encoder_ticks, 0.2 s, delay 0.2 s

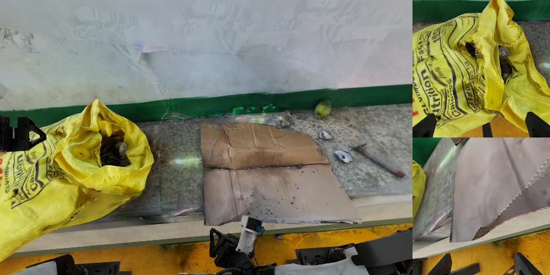R joints 97 102 37 -3 51 115, 90 -42 22, 74 34 -58, -18 -74 -65, 65. L joints 13 77 99 -84 7 10, 273 401 317, 48 -1 -88, 0 -100 1, 95. Camera 4 -2 692, 54 -2 -84, -6 -100 -2
3155,3211,2474,2018,2625,3354,65,2195,2919,3170,1087,2125,2167,95

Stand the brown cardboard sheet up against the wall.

3151,3211,2484,2039,2661,3353,66,2195,2919,3170,1087,2125,2167,95
